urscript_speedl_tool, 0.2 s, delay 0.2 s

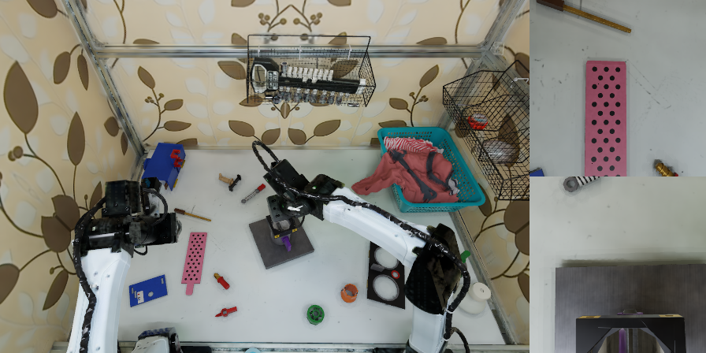R 33 715 474, -23 84 49, 94 6 33, 2. L -249 658 377, 13 84 53, 99 -15 -1, 55. Camera 893, -1 78 63, 100 2 0

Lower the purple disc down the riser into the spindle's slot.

speedl(in_tool([-0.004, 0.001, 0.004, -0.02, 0.00, 0.01]), a=5) # right
rq_move(255) # right
speedl(in_tool([-0.003, -0.003, -0.001, -0.01, -0.01, 0.02]), a=5) # left
rq_move(108) # left
